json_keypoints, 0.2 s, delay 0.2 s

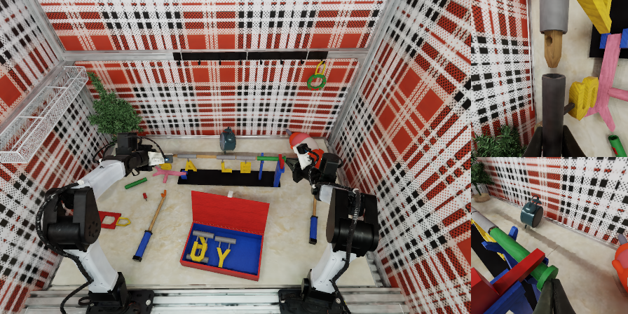R 472 -283 152, 76 59 -27, 62 -79 0, 0. L 510 268 146, 72 -21 -66, -67 3 -74, 18. Camera -124 -61 882, 65 -1 -76, -1 -100 0
{"right": {"points": [381.3, -354.3, 184.2, 466.2, -275.1, 152.3, 478.5, -290.8, 152.3]}, "left": {"points": [423.8, 293.3, 225.7, 497.4, 269.0, 132.1, 522.9, 268.0, 160.0]}}

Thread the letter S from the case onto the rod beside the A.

{"right": {"points": [381.2, -354.3, 184.2, 466.2, -275.1, 152.4, 478.6, -290.9, 152.5]}, "left": {"points": [424.8, 309.7, 227.8, 499.7, 284.0, 136.1, 521.8, 282.7, 160.4]}}
